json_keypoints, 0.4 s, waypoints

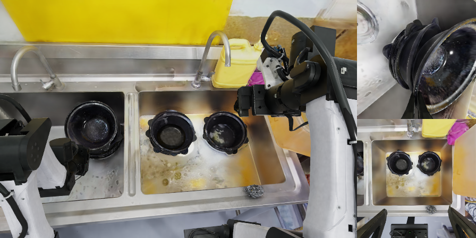R 278 -275 563, 44 1 -90, -1 -100 -1, 92. L 356 202 181, 70 -16 -69, 67 -17 72, 3. Camera -17 -1 1000, 51 -16 -84, -11 -99 12
{"right": {"points": [225.3, -275.4, 670.3, 278.7, -218.8, 563.2, 277.9, -330.6, 562.1]}, "left": {"points": [271.4, 222.0, 264.4, 363.3, 200.4, 189.4, 347.9, 204.2, 173.0]}}

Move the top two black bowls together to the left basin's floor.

{"right": {"points": [225.2, -275.4, 670.4, 278.7, -218.8, 563.3, 278.0, -330.6, 562.3]}, "left": {"points": [280.3, 220.2, 247.5, 368.5, 199.9, 168.2, 354.6, 203.4, 154.3]}}
